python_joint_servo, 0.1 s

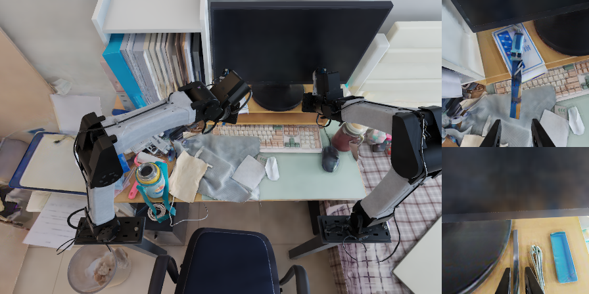R joints 15 100 58 -5 12 13, 447 -301 151, 70 -3 -71, -4 -100 -1, 17. L joints -55 114 104 -50 -23 -35, 336 18 245, 59 -16 -79, -25 -97 0, 33. Camera -153 28 895, 48 1 -88, 0 -100 -1
right.servo_j([0.264, 1.750, 1.017, -0.085, 0.212, 0.222])
right.gripper.move(0.017)
left.servo_j([-0.967, 1.986, 1.811, -0.871, -0.399, -0.603])
left.gripper.move(0.033)

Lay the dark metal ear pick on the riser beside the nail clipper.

right.servo_j([0.274, 1.601, 0.988, -0.220, 0.206, 0.229])
left.gripper.move(0.034)
